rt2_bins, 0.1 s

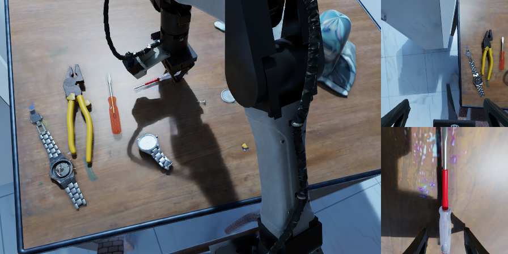R 439 -148 17, -1 -2 -100, 97 25 -2, 47. L 273 280 300, 44 2 -90, 4 -100 0, 93. Camera 41 -21 542, 41 -22 -89, -26 -96 12

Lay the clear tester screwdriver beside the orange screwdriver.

0 128 128 128 128 128 128 125 128 128 128 128 128 128 0
